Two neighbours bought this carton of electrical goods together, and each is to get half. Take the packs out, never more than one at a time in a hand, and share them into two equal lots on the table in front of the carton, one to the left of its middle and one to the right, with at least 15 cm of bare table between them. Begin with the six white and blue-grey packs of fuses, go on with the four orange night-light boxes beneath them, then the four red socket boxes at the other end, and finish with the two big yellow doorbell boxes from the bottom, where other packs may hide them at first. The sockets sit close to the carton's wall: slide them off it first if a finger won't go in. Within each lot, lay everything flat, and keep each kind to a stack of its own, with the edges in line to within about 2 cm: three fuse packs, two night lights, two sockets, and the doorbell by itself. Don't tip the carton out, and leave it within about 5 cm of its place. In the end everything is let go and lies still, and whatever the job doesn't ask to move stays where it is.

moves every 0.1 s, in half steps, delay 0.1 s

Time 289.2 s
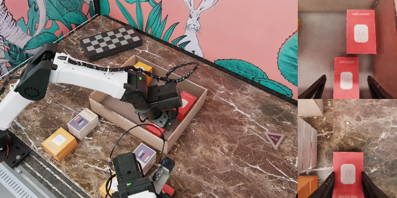C549 R505692327533588534578494438052 L508684392528587541583500444083

R491502509503498504500 L499548502499500506500
R493502510 L497542501499500506500
R494502508 L498526499
R494500508504498505500 L501508498
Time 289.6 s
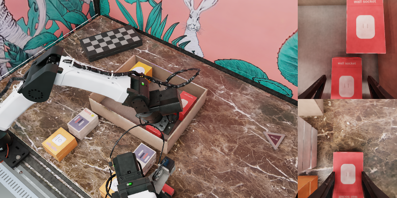C549 R505692327533588534578494438052 L507690392526588541582502444083

R492500507503498506500 L503496499
R492502507503500506500
R493502505503500506500
R493500505503500506500
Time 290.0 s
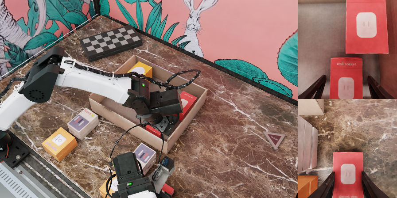C549 R505692328533588534579494439052 L507691392526588541583502444083

R493500505
R493500505
R493500505
R493500505
R493500505
R494500503
R493500505
R493500505503500504522 L500498500500500500494
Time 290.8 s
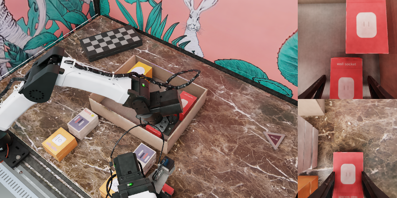C549 R505692328533588534579495439052 L507691392526588541583502444083

R494500503503500504522 L500498500500500500494
R496500500499500502515 L500498500500500500489
R503502490 L500498500500500500489
R504502488495500497500 L500498500500500500489
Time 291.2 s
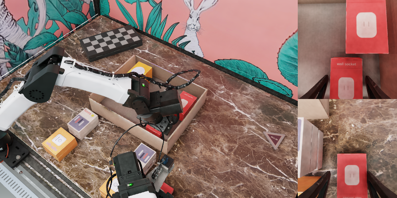C549 R504692330530588537579499439073 L507691392526588541583502444071

R506502489495500497500 L500498500500500500489
R506500489 L500498500500500500489
R505500491 L500498500500500500489
R504498493 L500498500500500500489
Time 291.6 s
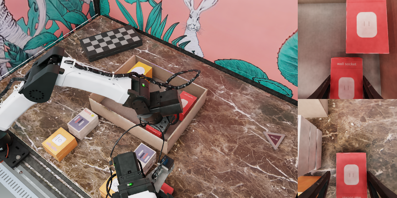C549 R504693329530588536579498438073 L507691392526588541582502444057

R504498497 L500498500500500500494
R502496501 L500498500500500500494
R501496503 L500498500500500500494
R501496503 L500498500500500500504
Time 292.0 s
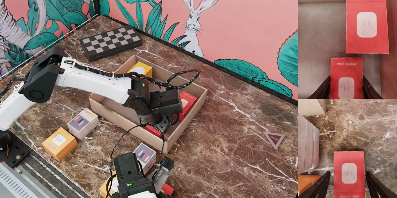C549 R504693328531589534579497439073 L507691392526588541582502444057

R501496503
R500496504
R501496503 L500482500
R501498503 L500466500
R501482503 L500418500
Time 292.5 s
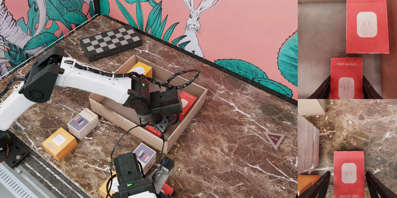C549 R504693328531589535579497439073 L507691392525588541582503444057

R501466503 L506372501
R500424504 L472350501
R501390503 L427352502
R514380530496502498500 L362398504
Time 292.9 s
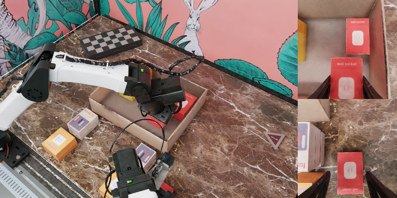C549 R504685330530588537579499439073 L506675392526587541582502444057

R526390554489502494500 L334438505500502500500
R542438592482502491500 L324476507
R544480623476498490500 L340490511499502493500
R541506644480496491500 L353492513499502488500
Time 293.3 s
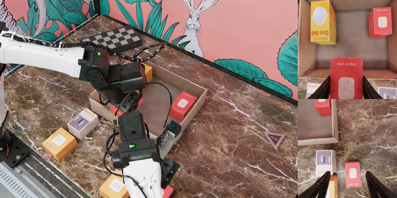C549 R509667342535587534576495435073 L476665392521589540582507443057

R538502663489494494500 L358490511500504487500
R539492674499494497500 L357490510500504487500
R541492675500496496500 L352494510501504489500
R542498672497498496500 L348500510500504491500
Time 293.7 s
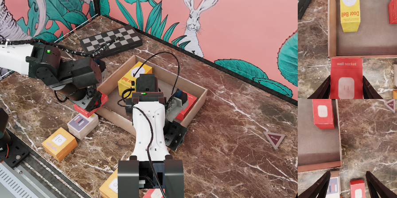C549 R516668366540589524574484435073 L448664393524588540581504442057

R543502667494500494500 L344508508
R547506651489500494500 L355538505
R547512634484502492500 L370568501500506504500
R539518589484502492500 L420582498498506508500
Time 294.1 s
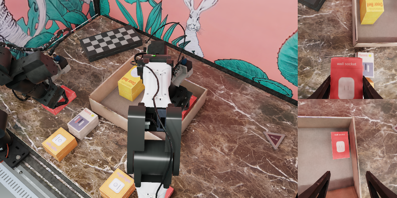C549 R522667397541588524574483435073 L423665395530586541582499443057

R530524550485502494500 L465576497498506508500
R520524506486500497500 L504544497498506504500
R515516492489500499500 L517520502500504496500
R514512491492500498500 L520504504500502491500
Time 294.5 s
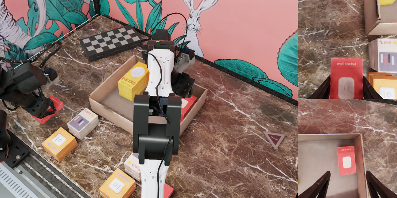C549 R526669407543588521573479435073 L413675394526588540581503441057

R512510495494500499500 L519504503501502494500
R511510497 L514506503
R510510498 L513506505
R509510500 L512506504
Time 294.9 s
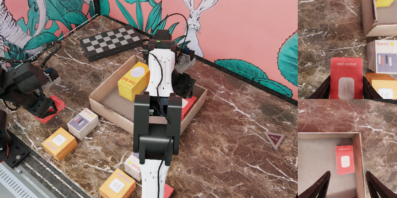C549 R526669407543588520573478436073 L415675395528587540580502440057

R504510500 L508504502
R502506501 L504502500
hold
hold
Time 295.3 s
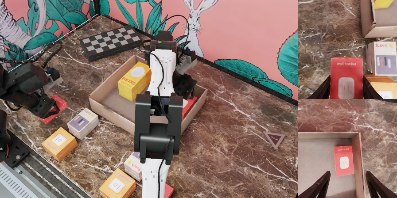C549 R527671406544588518573477436073 L416675395529587540580501440057

hold
hold
R503516506 L499518502
R505532512 L499536506
R510552519 L502556510
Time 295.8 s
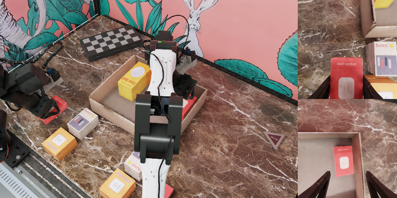C549 R527671407544588518573477436073 L416677395529587540580501440057

R513566523503502499500 L507564513
R509576516 L514550512
R506580510 L518532509502502492500
R502576508 L522514509504502488500
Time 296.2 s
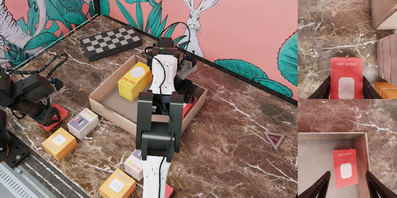C549 R529680408544588517573476436073 L414688396525589539581503441057

R501570512 L519510508503502490500
R502556510 L512510507501500494500
R501546507 L509510505
R502528505 L507506504
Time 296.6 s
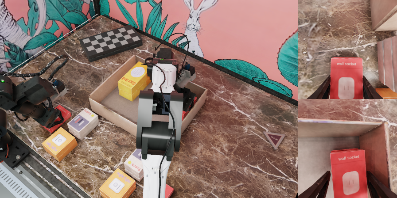C549 R529689409544588517573476436073 L415691396528588539580501441057

R500518504 L505502503
R501514503 L505500503
R499514502 L504500502
R498516499 L504500502
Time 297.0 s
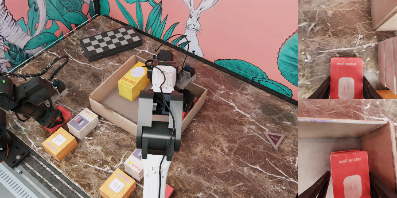C549 R529690410544588518573477435073 L416691396528588539580501441057

R498516499 L504500502
R498514499 L504500502
R496510500 L504500502
R496506500 L504500502
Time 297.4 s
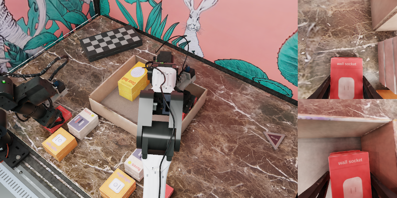C549 R529692410545587518572476435073 L416691396528588539580501441057

R496504500 L504500502
R496504500
R496502500
R496502498
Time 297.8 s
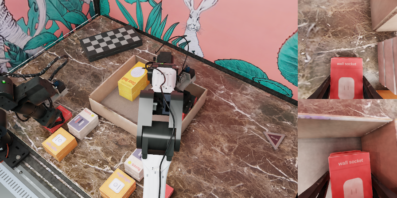C549 R529692410545587519572476435073 L416691397528587539580501441057

hold
R491502504500498504500
R484502509501496507500
R474502515507494513500
R467500523511490517500
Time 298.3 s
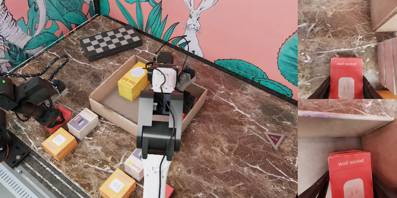C549 R529693410544588518573477435074 L416691397529587539580500441057

R461496527516486525500
R456494531523480533500
R445492539523480533500
R437490546519482528500
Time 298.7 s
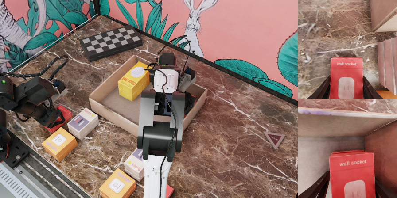C549 R528693410539589522575483437074 L416691397529587539580500441057

R438488544516486522500
R434486547515488519500
R443486544515490515500
R453484538512492511500
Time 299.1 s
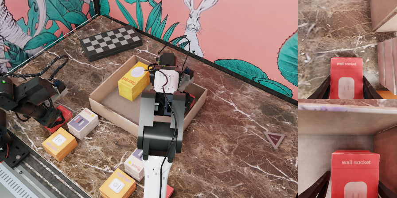C549 R525694412532591526578489439074 L416691397529587539580500441057

R468480526511494508500
R480476521511494508500
R481466519510496507500
R481456519510496507500
R481448519510496507500
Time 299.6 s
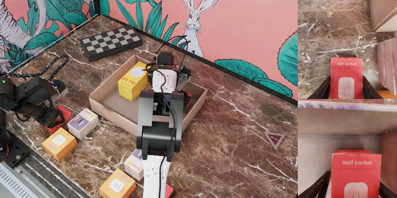C549 R523694413531591527579491440074 L416691397529587539580500441057

R481438519510496507500
R483442518511496506500
R486448518510496503500
R488454514510498503500
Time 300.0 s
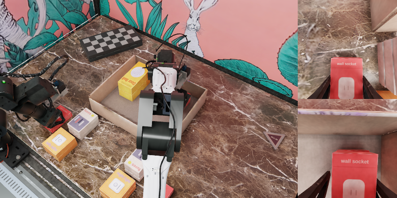C549 R522693414528592527580493440074 L416691397529587539580500441057

R490452515511498501500
R490452515511498501500
R490452515511498501500
R492454516511498501500
R493458514509498500500
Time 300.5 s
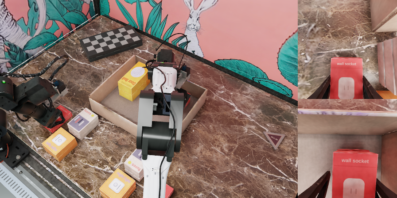C549 R521692414527592527580494441074 L416691397529587539580500441057

R494464511509498500500
R496472507507500499500
R500484504
hold
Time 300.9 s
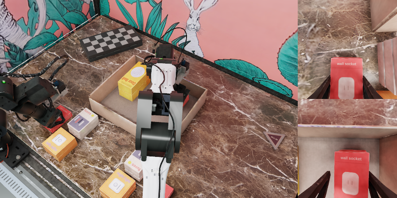C549 R520687416527591531581497441074 L416691397529587539580500441057

R504508500
R504508500
R504508500
R504508500
R504508500
R504508500
R504508500
R504508500
R503508499
R503508499498500499494 L500500500500500500520
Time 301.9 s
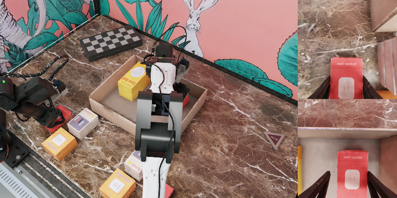C549 R520686416527591532581497441074 L416691397529587539580500441057

R504508497498500499494 L500500500500500500520
R503508499498500499489 L497500501502500501513
R501508498497500501489 L494502499
R501508498497500501489 L494500499
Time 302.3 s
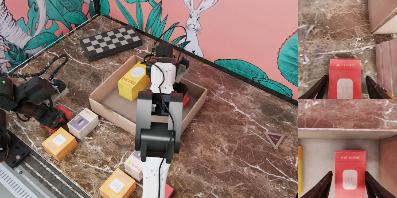C549 R520686416527591532581497441062 L417691397531587540580499441076

R501508498497500501489 L494500499
R499508497497500501489 L494500499
R499508497497500501489 L494500499
R499508497497500501489 L494500499
